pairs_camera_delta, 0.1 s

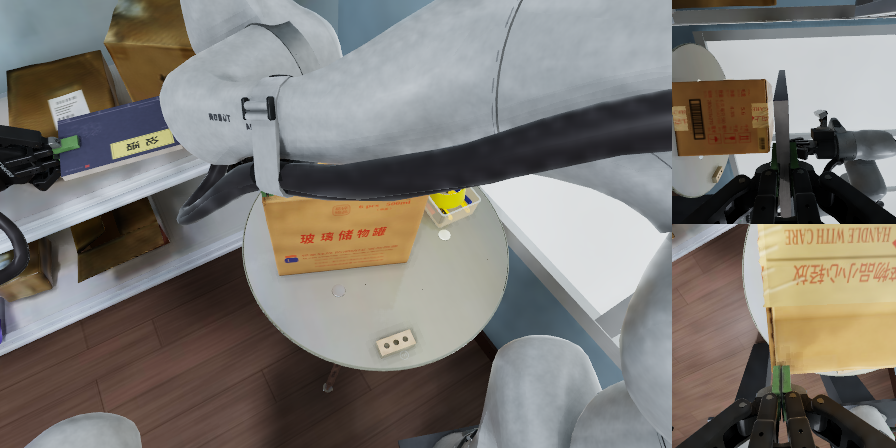R -110 -60 681, 0 55 84, 99 -10 7, 4. L -425 -124 696, 93 -31 21, 1 -54 -84, 12. Camera 838, 1 -55 -84

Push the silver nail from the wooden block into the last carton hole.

R: position x=-2 y=+4 z=+15 rotation rx=+0.4 ry=-0.2 rz=+0.6 grip=-4 | L: position x=+0 y=+0 z=+0 grip=-12
